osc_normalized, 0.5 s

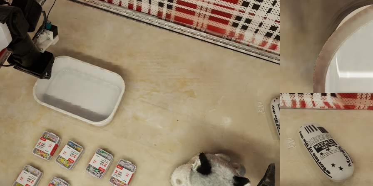R 378 -303 110, 98 -4 -22, -3 -100 5, 90. L 426 393 77, 3 0 -100, -2 -100 0, 35. Camera 169 -13 787, 38 16 -91, 36 -93 -1

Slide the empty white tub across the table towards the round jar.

[0.000, 0.000, 0.000, 0.000, 0.000, 0.000, -1.00, -0.022, -0.050, -0.012, -0.009, 0.017, -0.012, 1.00]
